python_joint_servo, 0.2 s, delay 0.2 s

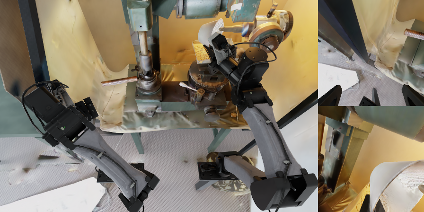R joints 4 57 60 -1 -25 -25, 342 -130 413, 87 49 2, 44 -79 42, 6. L joints 51 47 82 -83 16 17, 138 334 322, 61 33 -72, 47 -88 0, 92. Camera -155 38 823, 53 1 -85, -1 -100 -2
right.servo_j([0.078, 0.994, 1.046, -0.019, -0.433, -0.440])
right.gripper.move(0.006)
left.servo_j([0.897, 0.815, 1.433, -1.443, 0.283, 0.298])
left.gripper.move(0.092)

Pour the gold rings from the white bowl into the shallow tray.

right.servo_j([0.087, 0.980, 0.943, 0.185, -0.379, -0.268])
right.gripper.move(0.005)
